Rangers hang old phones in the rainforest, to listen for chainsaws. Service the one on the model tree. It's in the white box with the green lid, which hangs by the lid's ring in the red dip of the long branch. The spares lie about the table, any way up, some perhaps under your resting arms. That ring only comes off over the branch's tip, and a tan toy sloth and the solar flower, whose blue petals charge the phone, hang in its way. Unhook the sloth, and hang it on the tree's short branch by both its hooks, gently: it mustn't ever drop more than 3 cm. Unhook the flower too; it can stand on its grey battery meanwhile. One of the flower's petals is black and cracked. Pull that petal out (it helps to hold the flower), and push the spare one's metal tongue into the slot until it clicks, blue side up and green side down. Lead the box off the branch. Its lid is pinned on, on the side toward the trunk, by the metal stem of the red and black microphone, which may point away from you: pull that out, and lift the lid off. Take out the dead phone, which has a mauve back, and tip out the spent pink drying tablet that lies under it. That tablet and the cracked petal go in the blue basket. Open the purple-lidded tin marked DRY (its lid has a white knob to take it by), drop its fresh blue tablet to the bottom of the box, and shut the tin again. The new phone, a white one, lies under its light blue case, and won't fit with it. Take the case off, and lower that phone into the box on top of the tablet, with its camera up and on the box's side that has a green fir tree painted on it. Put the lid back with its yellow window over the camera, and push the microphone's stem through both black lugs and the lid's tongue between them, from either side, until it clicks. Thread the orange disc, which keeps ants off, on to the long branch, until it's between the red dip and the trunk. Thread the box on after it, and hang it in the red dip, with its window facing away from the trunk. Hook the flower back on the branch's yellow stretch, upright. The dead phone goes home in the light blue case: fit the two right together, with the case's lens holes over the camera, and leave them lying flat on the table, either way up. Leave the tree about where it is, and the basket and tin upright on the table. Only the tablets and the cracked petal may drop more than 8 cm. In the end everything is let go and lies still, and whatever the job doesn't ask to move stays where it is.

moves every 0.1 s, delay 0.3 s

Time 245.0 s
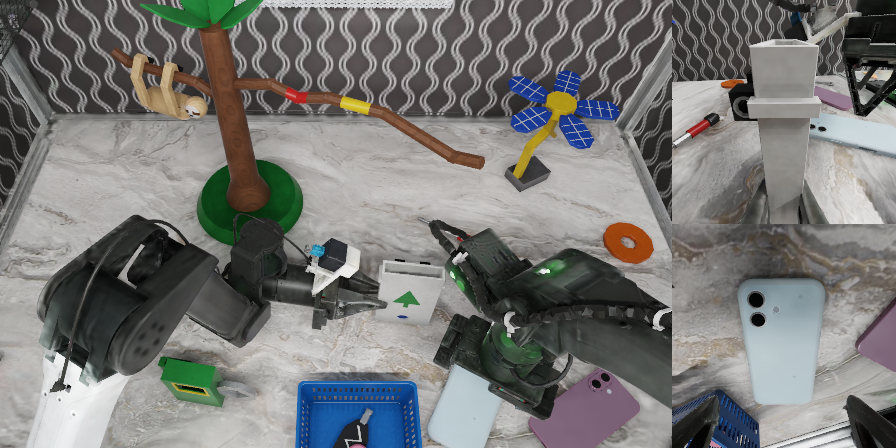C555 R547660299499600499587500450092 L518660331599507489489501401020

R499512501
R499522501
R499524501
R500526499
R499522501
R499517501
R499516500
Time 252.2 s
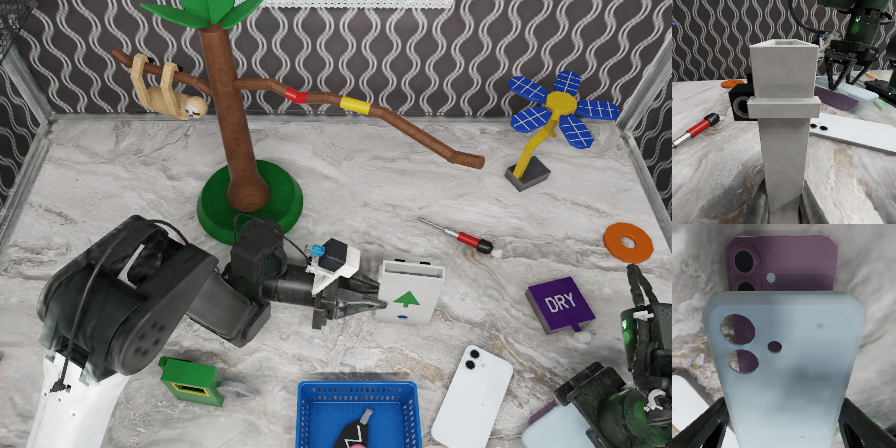C555 R578668288498599515553514416077 L518660331599507489489501401020

R510503507501500499490
R509503508
R508502509
R508502510
R509502509
R506501508
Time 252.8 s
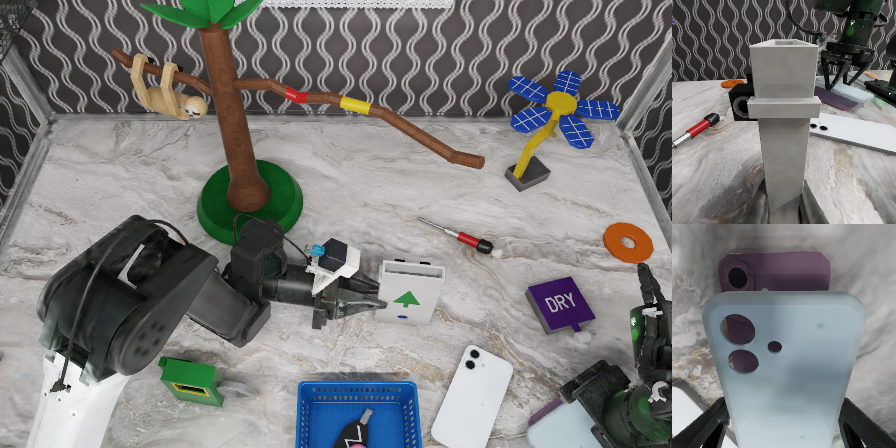C555 R581669289498599515552513415076 L518660331599507489489501401020

R504498507
R502497506
R501500505
R501503504
R501506504
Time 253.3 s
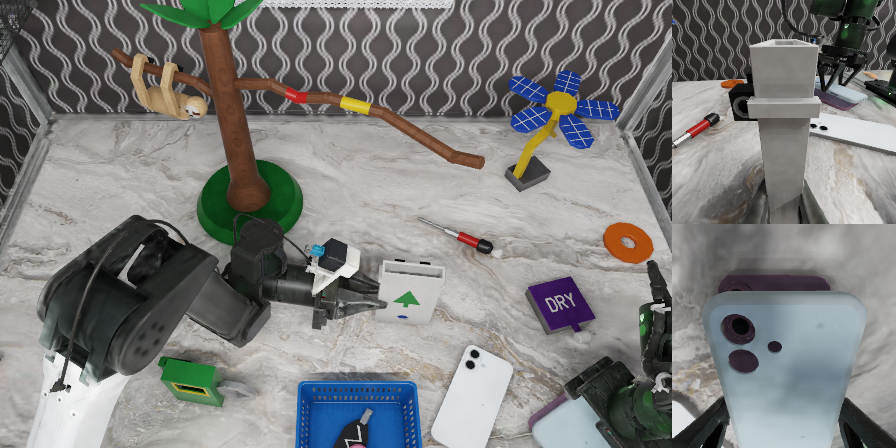C555 R583670291499599515552513416076 L518660331599507489489501401020

R500508502
R500508500
R499506498
R499504499
R499503498
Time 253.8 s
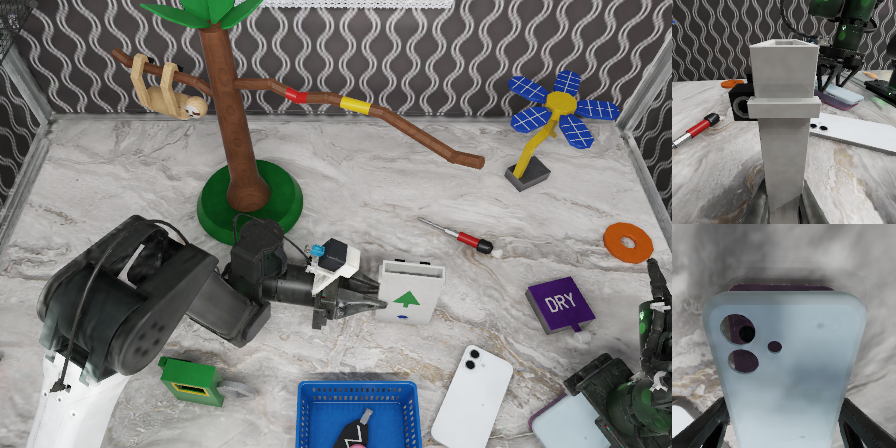C555 R584671292499599516553514416076 L518660331599507489489501401020

R499503497
R499503497
R499503497
R499502499
hold
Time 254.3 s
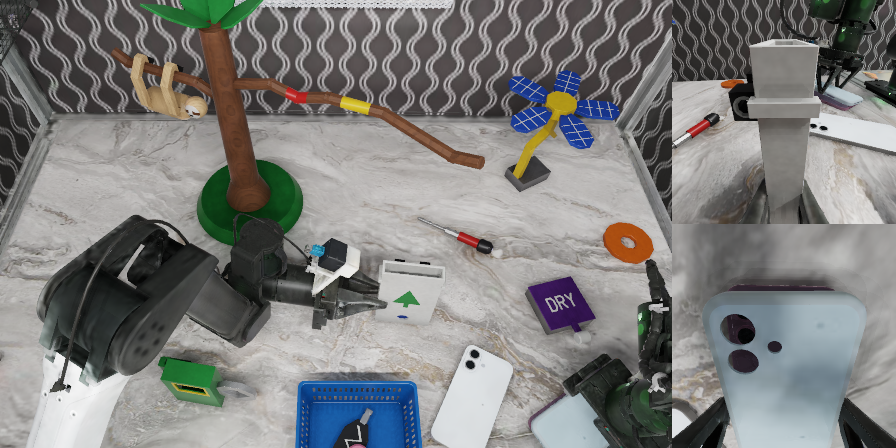C555 R584672293499599517553514416076 L518660331599507489489501401020

hold
hold
hold
R502500501
R505500503
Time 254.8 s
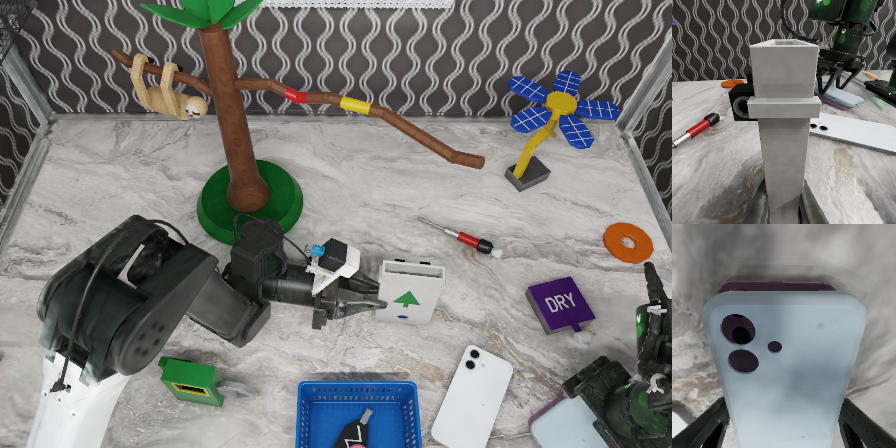C555 R584672292499599516553514416076 L518660331599507489489501401020

R507500504
R509499506
R507498506
R506497506502499498490
R506496506503499497490
R506496506503499497490
R505497508503499497490
